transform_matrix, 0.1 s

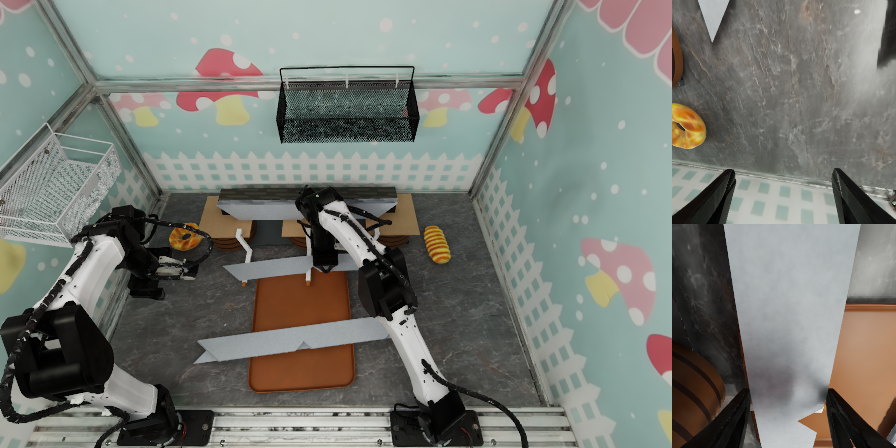R 411 -46 68, -2 -1 -100, -100 -9 2, 59. L 310 365 130, 16 0 -99, -99 -1 -16, 78. Camera -119 -75 894, 63 0 -78, 0 -100 0
right matrix: 0.091 -0.996 -0.021 0.411 -0.996 -0.090 -0.008 -0.046 0.006 0.022 -1.000 0.068; gripper: 0.059
left matrix: 0.010 -0.987 0.161 0.310 -1.000 -0.009 0.003 0.365 -0.002 -0.161 -0.987 0.130; gripper: 0.078

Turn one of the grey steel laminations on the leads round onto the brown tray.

right matrix: 0.085 -0.996 -0.008 0.408 -0.996 -0.085 -0.013 -0.042 0.012 0.010 -1.000 0.067; gripper: 0.054
left matrix: 0.010 -0.987 0.160 0.310 -1.000 -0.009 0.003 0.365 -0.002 -0.160 -0.987 0.130
